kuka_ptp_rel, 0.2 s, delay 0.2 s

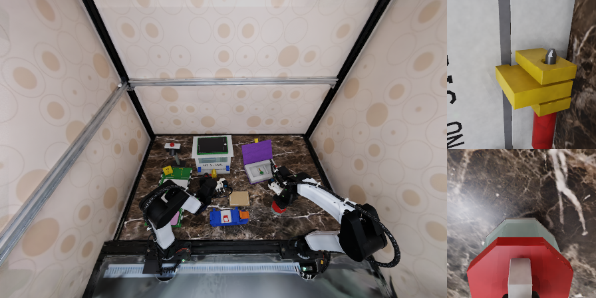R joints 21 77 47 -60 1 -6, 191 -233 68, 1 0 -100, 45 -89 0, 12. L joints -39 102 27 44 -38 69, 355 150 61, 92 6 -39, -39 -4 -92, 36. Camera -130 60 887, 64 -1 -76, -1 -100 0

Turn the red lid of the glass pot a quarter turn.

R: PTP_REL {A1 0.00, A2 0.07, A3 0.00, A4 0.00, A5 0.00, A6 0.11}
R: GRIP(24.4)
L: PTP_REL {A1 0.65, A2 1.41, A3 1.07, A4 0.19, A5 0.29, A6 0.22}
